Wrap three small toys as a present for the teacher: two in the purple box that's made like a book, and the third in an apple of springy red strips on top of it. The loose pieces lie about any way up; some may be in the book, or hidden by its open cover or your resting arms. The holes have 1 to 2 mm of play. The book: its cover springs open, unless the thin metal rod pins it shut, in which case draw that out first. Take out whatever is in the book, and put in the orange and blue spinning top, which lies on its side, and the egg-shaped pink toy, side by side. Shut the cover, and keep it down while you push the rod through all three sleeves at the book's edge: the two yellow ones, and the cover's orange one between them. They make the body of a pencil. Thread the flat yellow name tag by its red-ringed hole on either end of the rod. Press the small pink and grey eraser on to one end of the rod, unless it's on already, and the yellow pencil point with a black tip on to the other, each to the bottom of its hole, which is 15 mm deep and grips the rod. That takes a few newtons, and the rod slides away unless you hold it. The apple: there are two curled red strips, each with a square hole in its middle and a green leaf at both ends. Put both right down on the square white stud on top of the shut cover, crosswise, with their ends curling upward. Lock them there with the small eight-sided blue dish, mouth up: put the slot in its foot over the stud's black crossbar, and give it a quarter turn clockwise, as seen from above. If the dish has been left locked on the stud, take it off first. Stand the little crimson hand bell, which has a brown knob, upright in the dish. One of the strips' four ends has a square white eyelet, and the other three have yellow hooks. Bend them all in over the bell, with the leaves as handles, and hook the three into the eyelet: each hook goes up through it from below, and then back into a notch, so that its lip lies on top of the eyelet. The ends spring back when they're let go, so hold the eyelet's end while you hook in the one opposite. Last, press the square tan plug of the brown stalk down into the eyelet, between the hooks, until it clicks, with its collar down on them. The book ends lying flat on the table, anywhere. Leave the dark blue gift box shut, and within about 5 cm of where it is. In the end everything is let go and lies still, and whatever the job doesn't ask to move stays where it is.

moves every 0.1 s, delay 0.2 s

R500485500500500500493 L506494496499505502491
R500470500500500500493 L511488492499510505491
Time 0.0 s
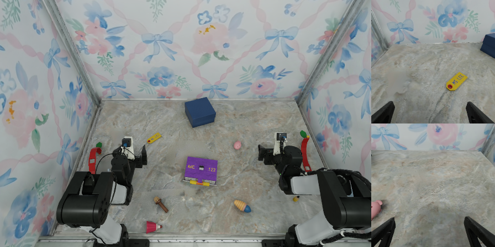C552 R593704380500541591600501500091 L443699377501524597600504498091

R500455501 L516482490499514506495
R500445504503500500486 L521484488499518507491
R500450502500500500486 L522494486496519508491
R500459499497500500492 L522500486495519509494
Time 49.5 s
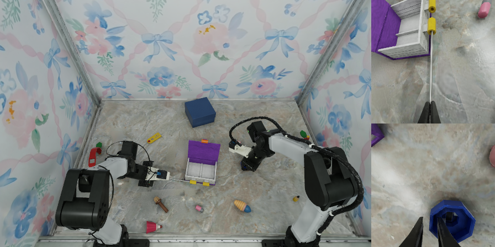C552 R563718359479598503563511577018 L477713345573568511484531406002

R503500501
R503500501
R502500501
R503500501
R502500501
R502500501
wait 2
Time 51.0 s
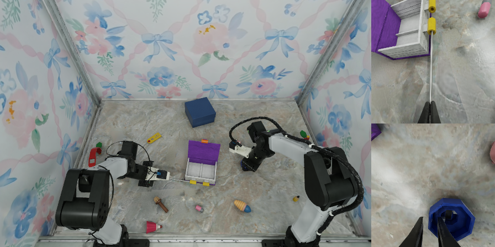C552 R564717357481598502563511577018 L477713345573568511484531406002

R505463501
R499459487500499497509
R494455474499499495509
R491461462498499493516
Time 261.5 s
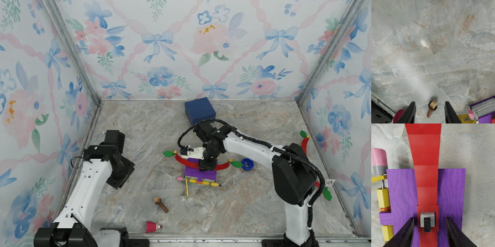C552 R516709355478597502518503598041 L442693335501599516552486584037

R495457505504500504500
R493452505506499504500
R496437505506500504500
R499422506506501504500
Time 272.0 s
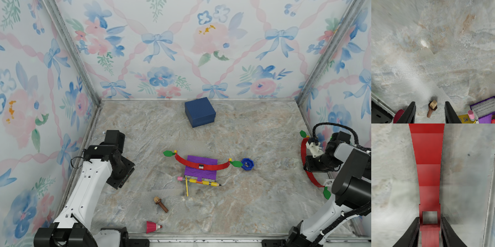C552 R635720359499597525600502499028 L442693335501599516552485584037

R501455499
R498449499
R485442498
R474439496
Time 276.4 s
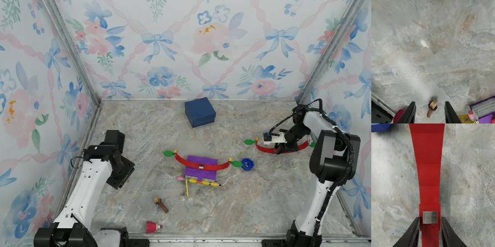C552 R603715379475597500504502600027 L442693335501599516552485584037

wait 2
R501504501501501500500
R502508502
R502511502501502500500
R501513500
R500515499
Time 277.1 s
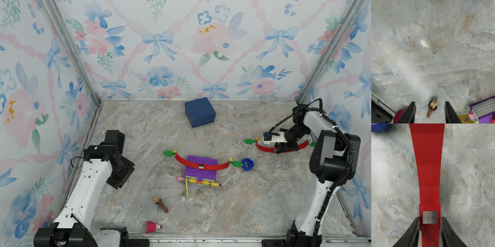C552 R603715380475597501504500600027 L442693335501599516552485584037

R500515499
R500517498
R500516497
R500514497
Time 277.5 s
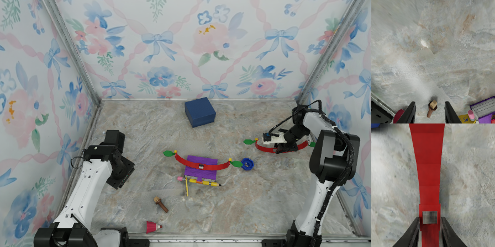C552 R603717380475597502504499600027 L442693335501599516552485584037

R500511498
R500510498
R500509497
R500509496
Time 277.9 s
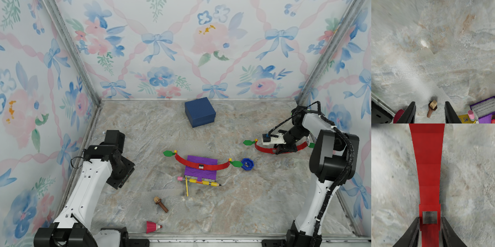C552 R603718380475597503504498600027 L442693335501599516552485584037

R500508496
R500505498
R501502500
hold
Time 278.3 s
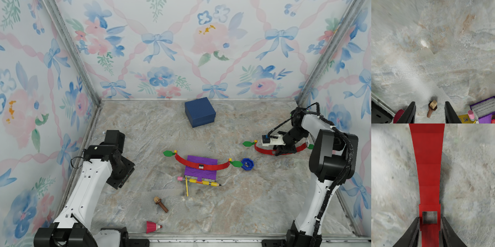C552 R603720379475597501505500600027 L442693335501599516552485584037

hold
hold
R500500500500500501515
R500500500500500500515
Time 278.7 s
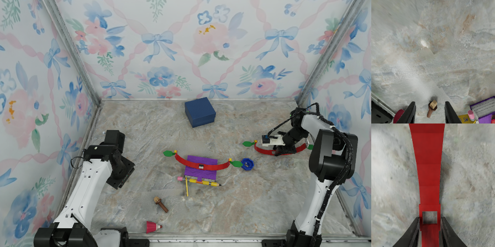C552 R603720379475597501506500600030 L442693335501599516552485584037

R501500500500500500510
hold
hold
hold
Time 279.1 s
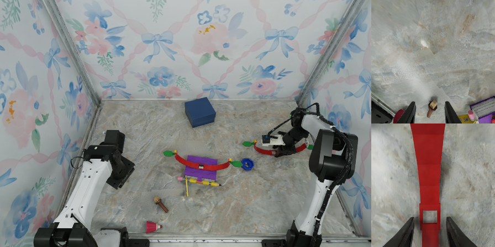C552 R603720379474597501506500600042 L442693335501599516552485584037

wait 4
R500491500
R500482500
R501473500
R501466500
R501459499501503499500
R500453498502506499500
R498446498503513499500
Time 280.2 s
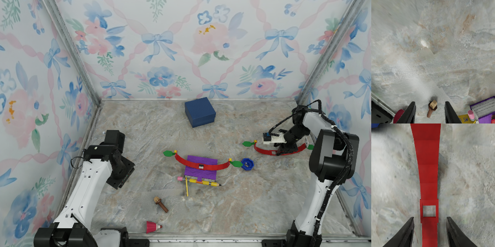C552 R603716380474597500506502600042 L442693335501599516552485584037

R496441499504519499500
R496446500505524499500
R496454500505527499500
R495463500504528499500
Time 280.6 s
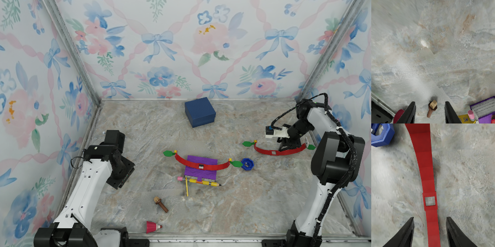C552 R603704380475597505521500598042 L442693335501599516552485584037

R495469500504529500500
R497474500504530499500
R497476502505530499500
R497476504506529498500
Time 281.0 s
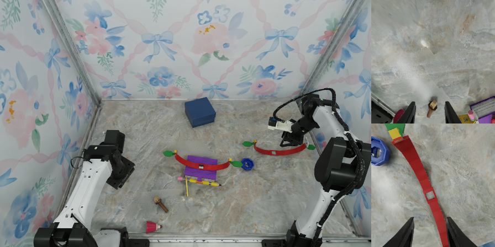C552 R603696379477597512547501588042 L442693335501599516552485584037

R497476506507529497500
R498478506507529497500
R499478507507530496500
R500479507508530496500
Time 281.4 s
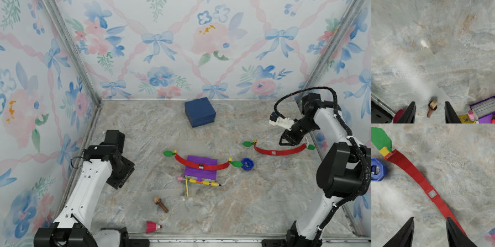C552 R602693378481597518569500572042 L442693335501599516552485584037

R500480508508530496500
R500481507509530496505
R501481508509530496505
R502482508509530496500
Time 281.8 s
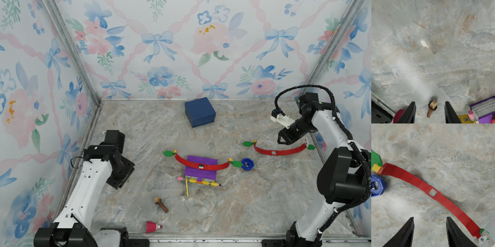C552 R601691378489597523587498550044 L442693335501599516552485584037

R502481510510530496500
R502483509510531496500
R502483509510531496500
R502484509511531496500
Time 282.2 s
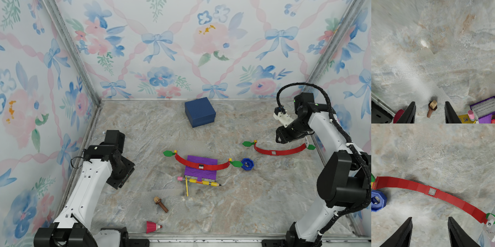C552 R601691378497597525597496525046 L442693335501599516552485584037

R502484509511531496500
R503484508512531496500
R503484509512531496500
R503484509512531496500
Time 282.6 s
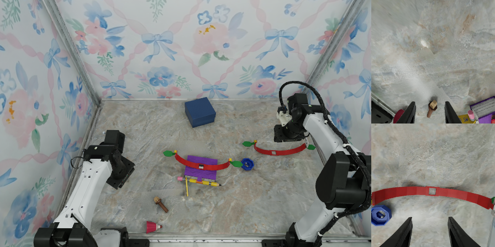C552 R600691378506597525600495497046 L442693335501599516552485584037

R503485509512531496500
R503487509511531496500
R503489509511531495500
R503493509510531495500
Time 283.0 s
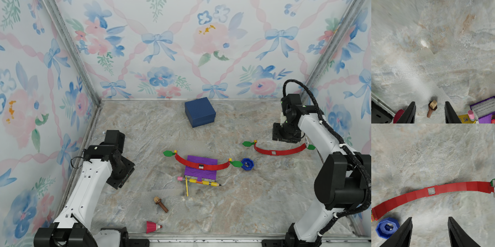C552 R600691378515596525595493469046 L442693335501599516552485584037

R503496508509531495500
R503498508508531496505
R504496509509531495505
R504496510510531495500
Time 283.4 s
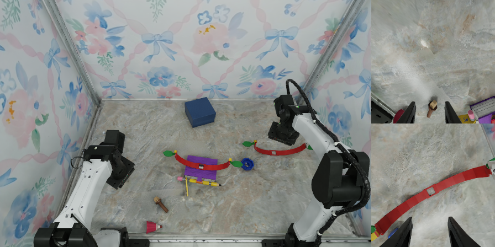C552 R599694377523595522582493444048 L442693335501599516552485584037

R503497509510531495500
R503499508509531495500
R503500507509531495500
R503501507508530494500
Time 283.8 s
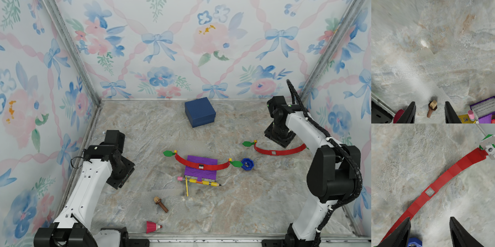C552 R599697377530594516563493423051 L442693335501599516552485584037

R502502506508530494500
R502504506508530494500
R502505505508529494500
R503507505508528494500
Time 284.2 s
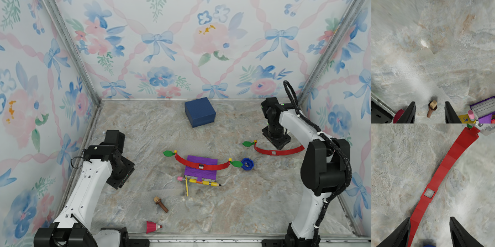C552 R598702378534594508538494408051 L442693335501599516552485584037

R503507505507526493500
R503503505507520493500
R502501505506515493500
R502498505506512494500
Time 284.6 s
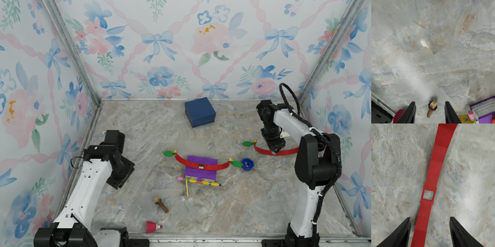C552 R598708378536593501513496401051 L442693335501599516552485584037

R503498506505510494500
R503499506505508494500
R503500506504507494500
R503501505504507494500
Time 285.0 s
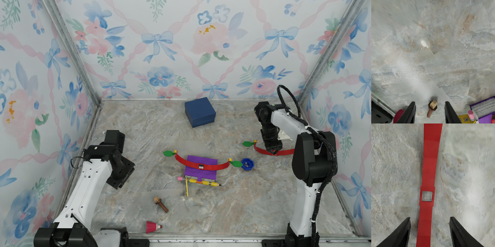C552 R598710378537593498502497400051 L442693335501599516552485584037

R502499506504506494500
R502496506504504494500
R502493507504501494500
R502491506504500494500
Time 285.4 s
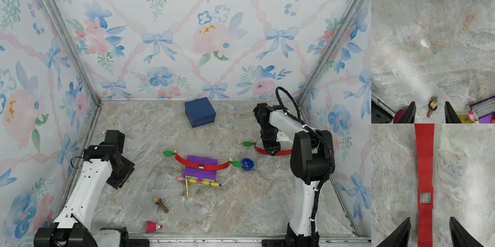C552 R598713377537593496495497400051 L442693335501599516552485584037

R502491506504499494500
R502491506503499494500
R502492506503499495500
R503493504502499497500
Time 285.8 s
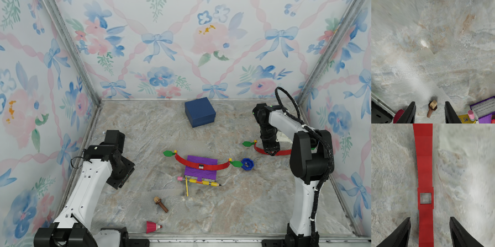C552 R598712378539592497494499400051 L442693335501599516552485584037

R504497501
R502498499
R501499499
hold
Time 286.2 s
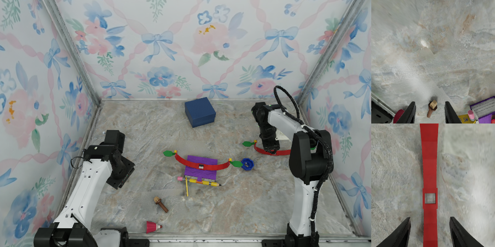C552 R598711379542591499495501400051 L442693335501599516552485584037

hold
R505507499500500500500
R509513499
R511518499
R511519500500501500500
R509514501
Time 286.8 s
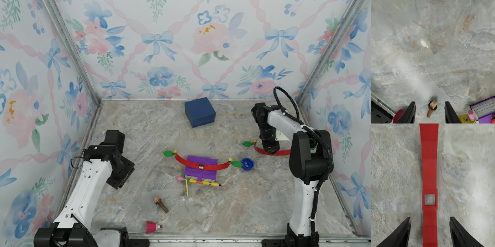C552 R599713378542591498495500400051 L442693335501599516552485584037

R507513502
R506515500
R507517499
R508518498
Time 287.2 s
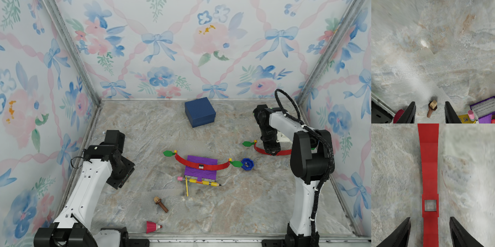C552 R601715379542591500494502400051 L442693335501599516552485584037

R508518498
R507518499
R506516499
R505513499
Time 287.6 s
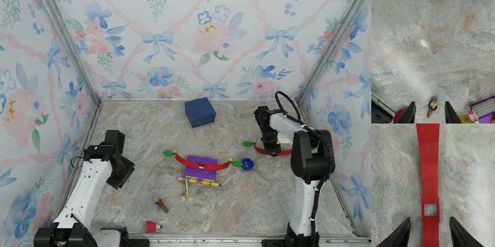C552 R602717379542591500494502400051 L442693335501599516552485584037

R504511498
R504510498
R504510497
R504510497
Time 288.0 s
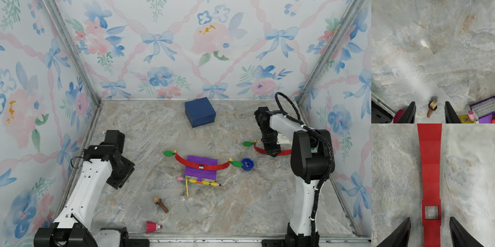C552 R602718379542591500494503400051 L442693335501599516552485584037

R503509497
R502505499
hold
hold
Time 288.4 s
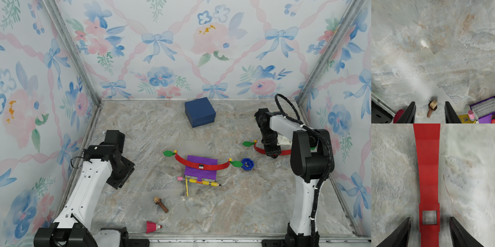C552 R603720379542591498494501400051 L442693335501599516552485584037

hold
hold
R500500500500500500472
R500500500500500500472
R500500499500500500485
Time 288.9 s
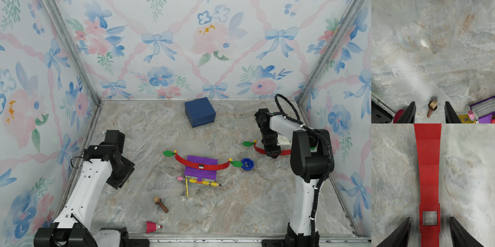C552 R603720379542591499494501400039 L442693335501599516552485584037

hold
hold
hold
R500500499500500500506
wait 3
R500490499
R500481499
R500471499
R500462500
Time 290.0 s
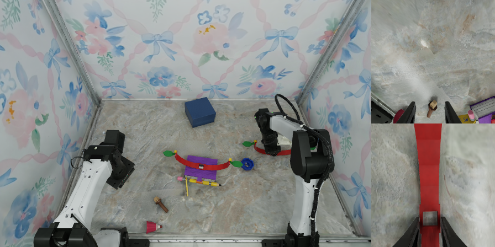C552 R603720379542591498494501400027 L442693335501599516552485584037

R493451505503497501500
R487445506504494501500
R474446506503489502500
R464449507503484502500
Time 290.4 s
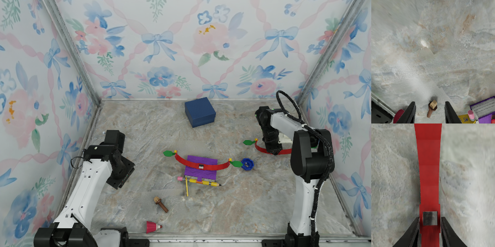C552 R603714378542591496495498400027 L442693335501599516552485584037

R459457506502482502500
R456462504502481502500
R457462503502481502500
R460463503503482503500
